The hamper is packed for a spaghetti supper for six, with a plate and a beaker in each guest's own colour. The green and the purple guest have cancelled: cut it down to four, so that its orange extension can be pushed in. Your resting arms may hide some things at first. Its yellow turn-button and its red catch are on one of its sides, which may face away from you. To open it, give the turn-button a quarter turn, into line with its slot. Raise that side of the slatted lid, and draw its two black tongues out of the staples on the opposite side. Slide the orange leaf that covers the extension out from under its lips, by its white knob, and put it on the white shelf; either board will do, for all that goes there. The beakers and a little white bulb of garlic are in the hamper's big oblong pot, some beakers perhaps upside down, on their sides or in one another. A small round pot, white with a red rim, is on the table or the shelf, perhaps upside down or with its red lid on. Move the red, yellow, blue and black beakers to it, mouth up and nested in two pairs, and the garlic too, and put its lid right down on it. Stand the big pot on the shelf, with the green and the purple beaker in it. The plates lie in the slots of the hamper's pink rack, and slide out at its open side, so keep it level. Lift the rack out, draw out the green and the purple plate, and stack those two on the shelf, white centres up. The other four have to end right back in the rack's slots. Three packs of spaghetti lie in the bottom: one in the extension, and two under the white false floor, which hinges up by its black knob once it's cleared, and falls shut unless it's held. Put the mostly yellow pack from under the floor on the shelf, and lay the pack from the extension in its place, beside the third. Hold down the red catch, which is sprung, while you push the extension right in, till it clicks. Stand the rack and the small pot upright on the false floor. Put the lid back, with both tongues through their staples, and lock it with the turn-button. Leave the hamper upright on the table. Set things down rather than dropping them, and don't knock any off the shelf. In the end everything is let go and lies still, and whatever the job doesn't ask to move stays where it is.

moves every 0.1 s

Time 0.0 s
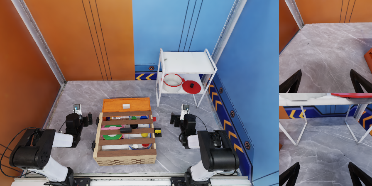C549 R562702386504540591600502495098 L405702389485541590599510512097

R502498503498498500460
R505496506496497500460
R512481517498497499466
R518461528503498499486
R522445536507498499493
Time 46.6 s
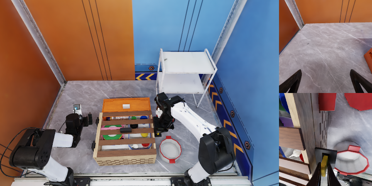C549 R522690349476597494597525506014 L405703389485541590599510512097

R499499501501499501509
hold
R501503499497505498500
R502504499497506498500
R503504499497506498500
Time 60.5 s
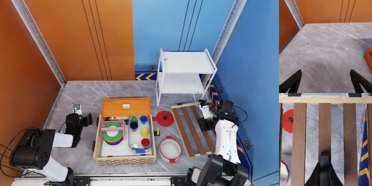C549 R584686358495588547599498515016 L405703389485541590599510512097

R526515520510509499490
R526518519510509499490
R524519517509509499490
R520516518509507499490
R518513519509506498490
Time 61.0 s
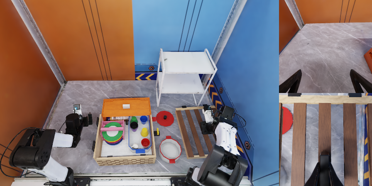C549 R590697358498588547600499506016 L405703389485541590599510512097

R516511518509504498490
R513510516509504498490
R511509514508503498490
R509509513507503499490
R508509512506502499490
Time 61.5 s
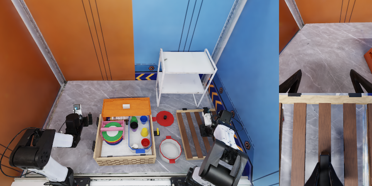C549 R591705359499588547600499503016 L405703389485541590599510512097

R507508511506502499490
R506507510506502499490
R506505511505502499490
R507501511506502499490
R506500510505502499490
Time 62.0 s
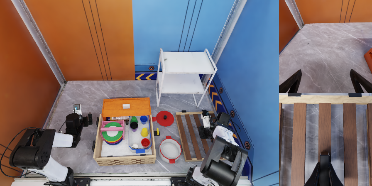C549 R591710358499589546600500503016 L405703389485541590599510512097

R505500508504502499490
R504501506503502500490
R503502505503502501490
R502503504502502501490
R502502505502502501490
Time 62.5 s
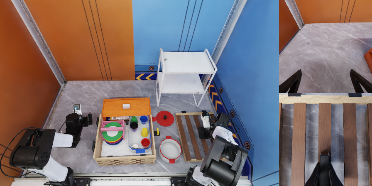C549 R591711358498589546600500503016 L405703389485541590599510512097

R502502505502502501490
R502501504502502501490
R502501504
R502501504
R502501504
R502501504
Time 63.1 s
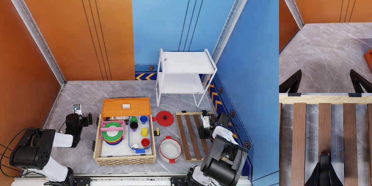C549 R591712358499589546600500502016 L405703389485541590599510512097

R501501502
hold
hold
hold
R499500500501500500525
R499500500501500500525
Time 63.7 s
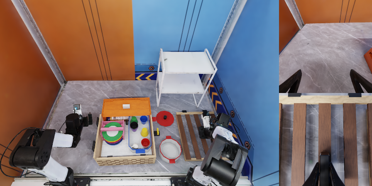C549 R592712359499588547600501501019 L405703389485541590599510512097

R500500500501500500521
hold
R501498501
hold
hold
R500489500503499497500
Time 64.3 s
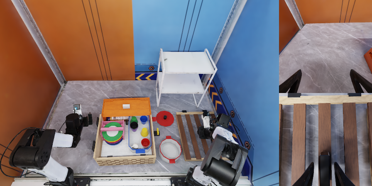C549 R592712359499588548600502500040 L405703389485541590599510512097

R500480501506499495500
R500467501511499492500
R500461500513499490500
R485468501510495496500
R470478503507489501500
